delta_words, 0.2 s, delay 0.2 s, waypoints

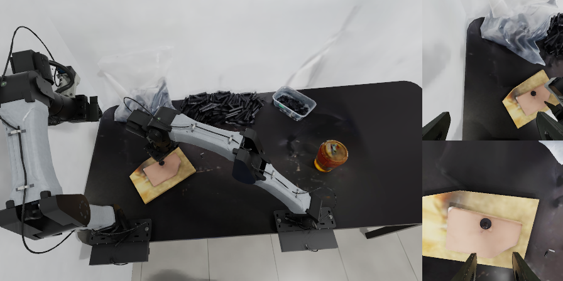R -177 745 399, -17 97 19, 69 -2 72, 40. L -373 547 415, -2 90 44, 100 -3 9, 92. Camera 858, -1 86 51, 100 1 0

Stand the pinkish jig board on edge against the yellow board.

R left 11 down 18 near 5 ccw 1 tipleft 1 open 1
